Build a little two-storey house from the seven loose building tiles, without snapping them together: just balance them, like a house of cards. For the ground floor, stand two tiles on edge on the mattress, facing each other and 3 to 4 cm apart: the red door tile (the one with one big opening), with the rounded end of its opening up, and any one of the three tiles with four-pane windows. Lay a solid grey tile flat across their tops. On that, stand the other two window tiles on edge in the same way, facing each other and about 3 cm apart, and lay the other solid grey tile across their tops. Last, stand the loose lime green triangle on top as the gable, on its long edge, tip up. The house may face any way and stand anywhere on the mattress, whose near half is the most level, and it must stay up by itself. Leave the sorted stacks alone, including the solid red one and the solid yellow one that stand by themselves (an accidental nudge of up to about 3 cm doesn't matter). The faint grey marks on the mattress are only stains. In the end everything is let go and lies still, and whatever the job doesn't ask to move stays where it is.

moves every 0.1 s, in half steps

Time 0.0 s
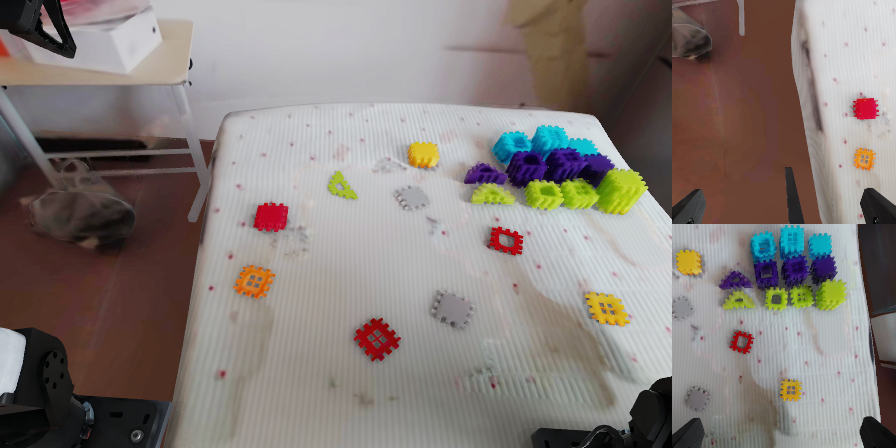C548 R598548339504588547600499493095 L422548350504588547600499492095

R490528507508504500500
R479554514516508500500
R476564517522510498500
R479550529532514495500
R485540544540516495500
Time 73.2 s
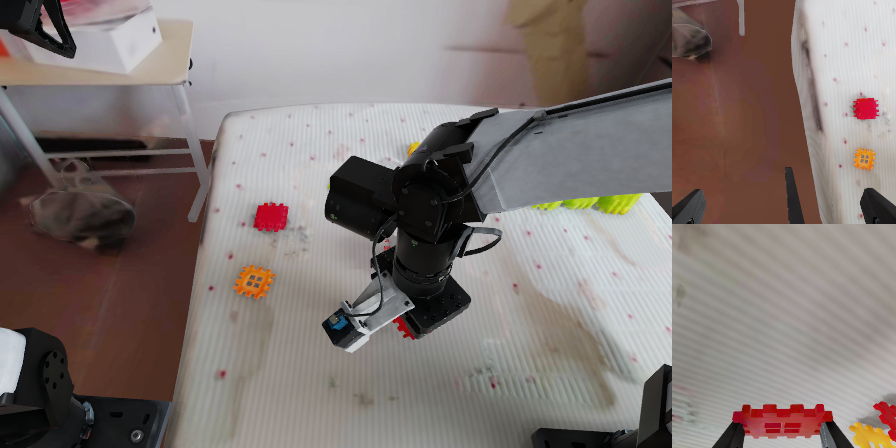C548 R529614312507600502452501588047 L422548350504588547600499492094

R518444499472508557490
R514442498475506559490
R511440501477504560490
R509438504480504562490
R508436508482504561490
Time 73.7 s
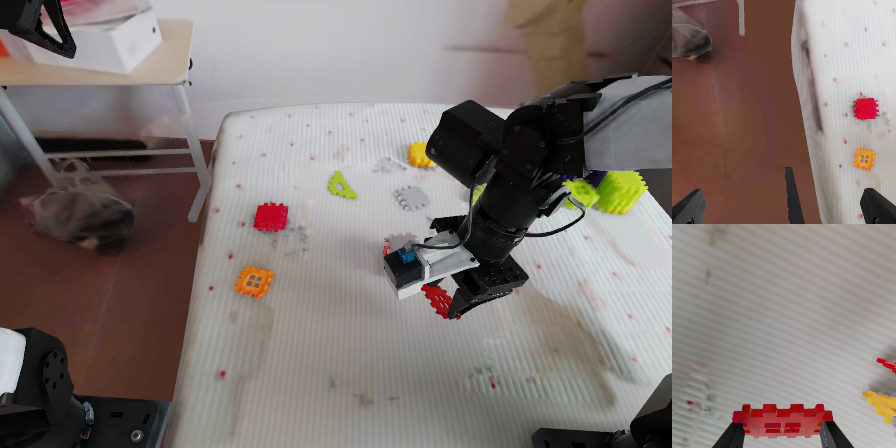C548 R537608315477597489464502593047 L422548350504588547600499492094

R509436510482504563490
R503434518485504564490
R498434523487504564490
R486436531489502565490
R476436542491504567490
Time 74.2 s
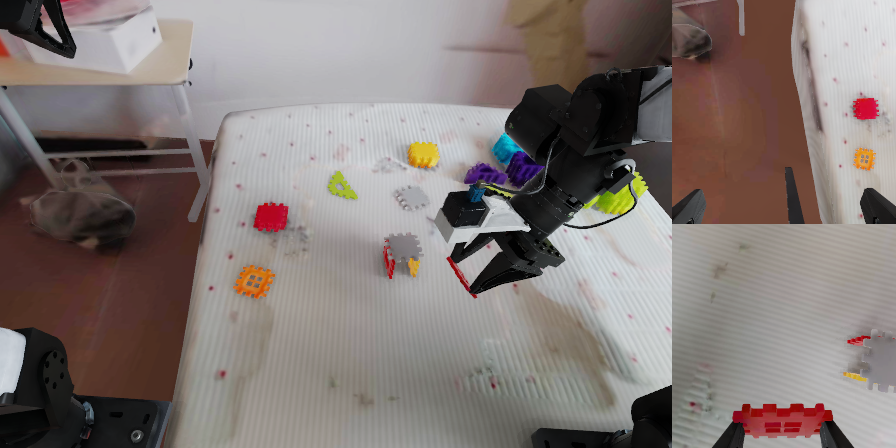C548 R543602321447583482475505597047 L422548350504588547600499492094

R467438555494506568490
R463438560496510569490
R459440561500510568490
R459440563502512566490
R462440565506512560490
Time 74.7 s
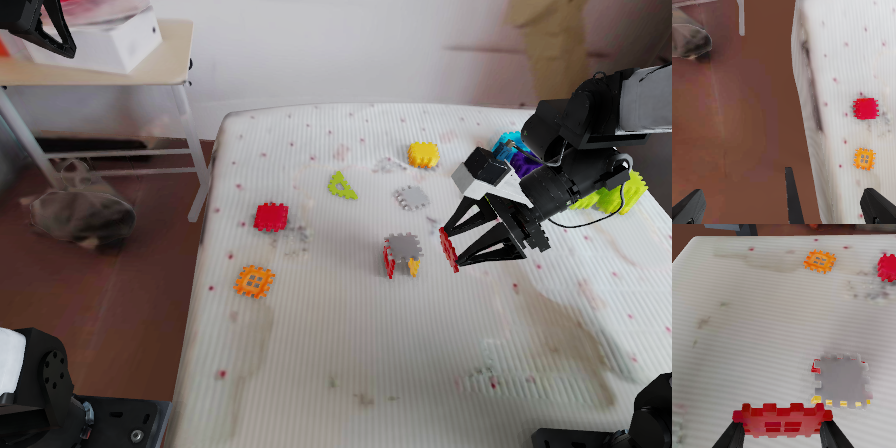C548 R540600329424563481481507598047 L422548350504588547600499492094

R466440563509512556490
R470444558510512551490
R475450553510510545490
R476462548510508537490
R477472544509506531490
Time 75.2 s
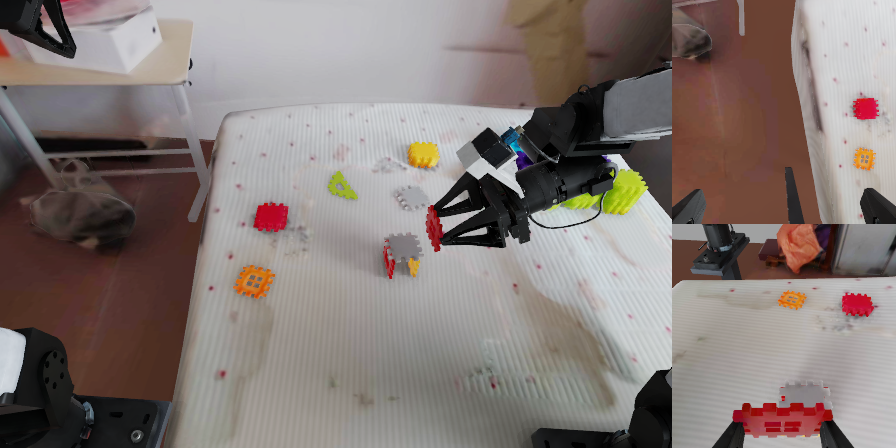C548 R536598337411544487487504599047 L422548350504588547600499492094

R477476537509506525490
R479480529508504521490
R483480519507502517490
R485486513504502515490
R483490507504500513490
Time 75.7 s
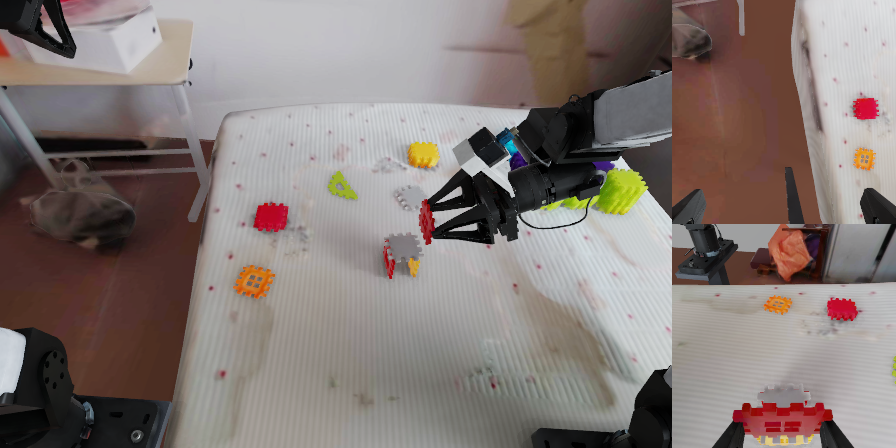C548 R534600341409540490490501599047 L422548350504588547600499492094

R483490505504500513490
R483488507504500513490
R486482508504500513490
R488476508504500513490
R490474507504498513490
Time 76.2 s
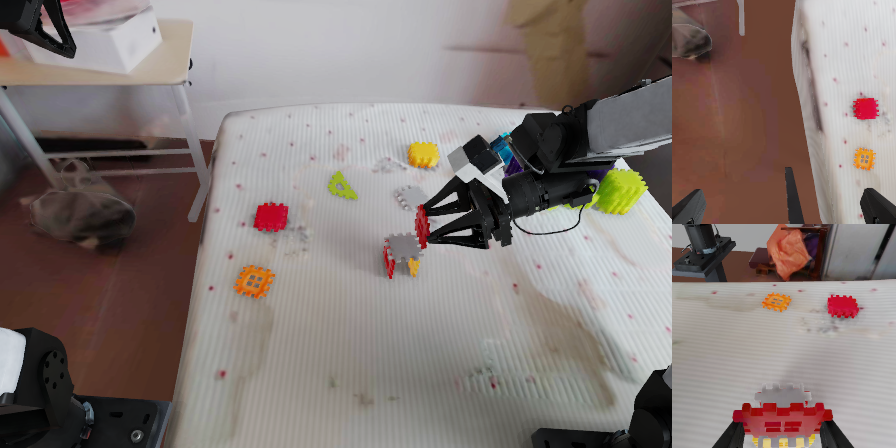C548 R533603341409540491491501600047 L422548350504588547600499492094

R489474505503498512490
R488474503503498512490
R488472503503498512490
R491472505504498513490
R491472505504498513490
R491472505503498512490
R491472505503500512490
R491470505503500512490
R491470505503498512490
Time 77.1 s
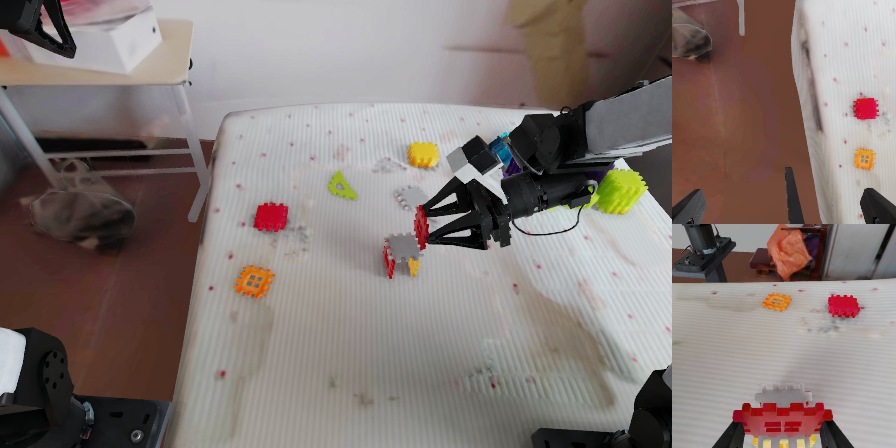C548 R533603341409540491491502600047 L422548350504588547600499492094

R491470505504498513490
R491470505506498513490
R491470505506498513490
R491470505503498512490
R491470505505498511490
R491470505506498513490
R491470505506498513490
R491470505506498513490
R491470505506498513490
R491470505506498513490
R491472505505498511490
R493478506504500507490
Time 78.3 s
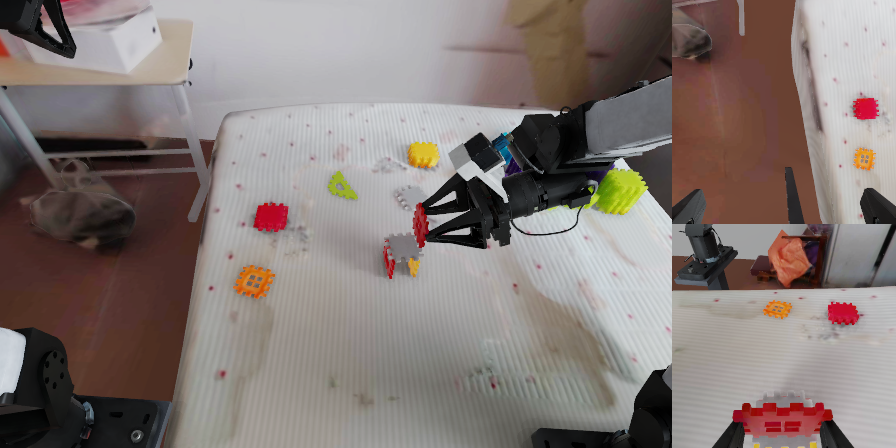C548 R532601341407537490490502599047 L422548350504588547600499492094

R495482505505500505490
R498484507
R497486505
R497486505
R497486505
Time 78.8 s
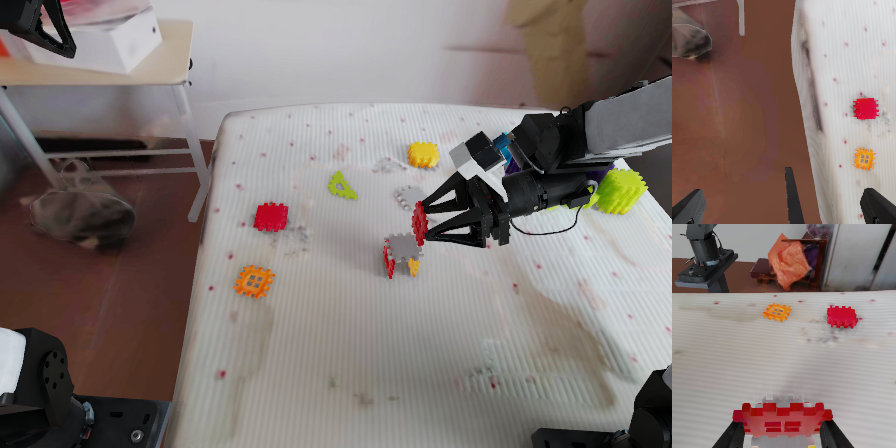C548 R532601341407536490490501600047 L422548350504588547600499492094

R499492504
R499496504504500499490
R499502504
R501508502503500497490
R501512502
R500518500503500495490
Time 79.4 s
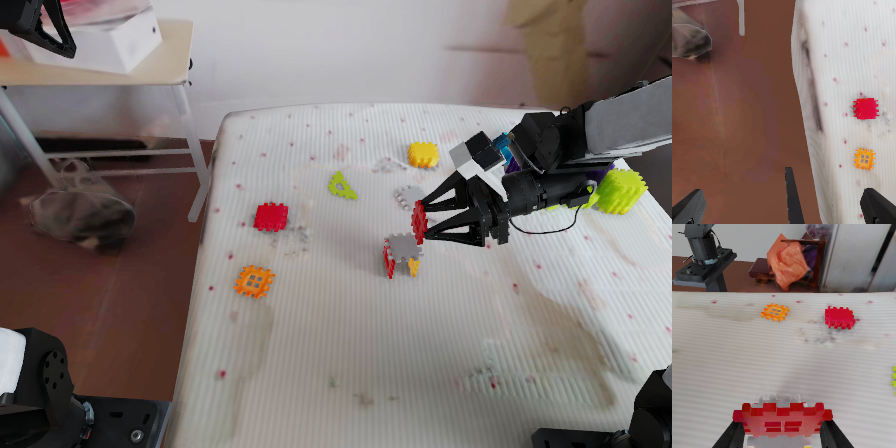C548 R532601341407536491490499600047 L422548350504588547600499492094

R502520499
R501522498500500494490
R502522499498500494490
R502522499498500494490
R502520499498500494490
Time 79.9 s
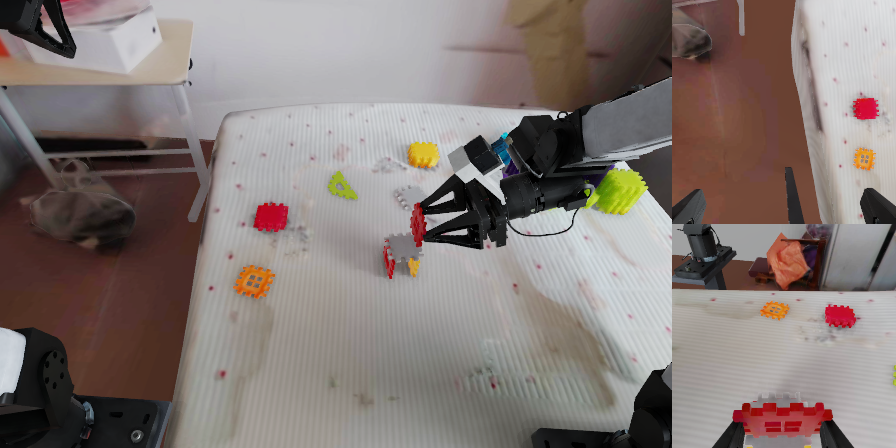C548 R532602341407536491490499599047 L422548350504588547600499492094

R502518499500500494490
R502516499500500494490
R501516498498500494490
R503516497498500494490
R503516497498500494490
R503514497498500494490
R503514497498500494490
R503514497498500494490
R503514497498500494490
R503514497498500494490
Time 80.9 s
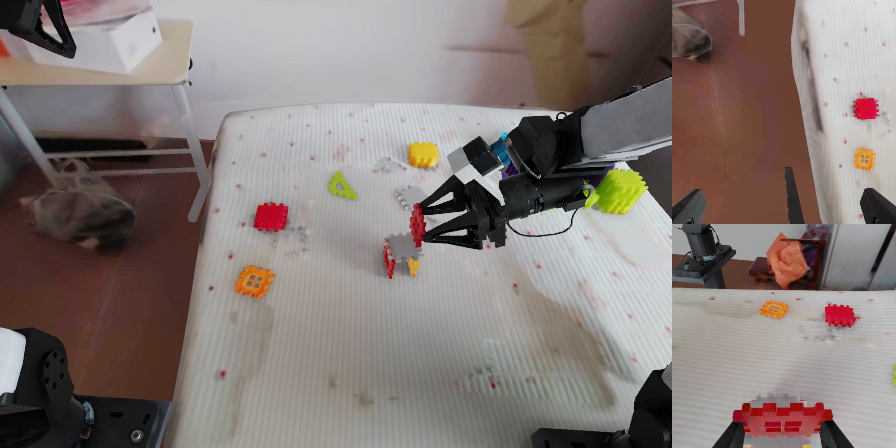C548 R532603342407536491490498599047 L422548350504588547600499492094

R503514497498500494490
R501512498
R501506498
hold
hold
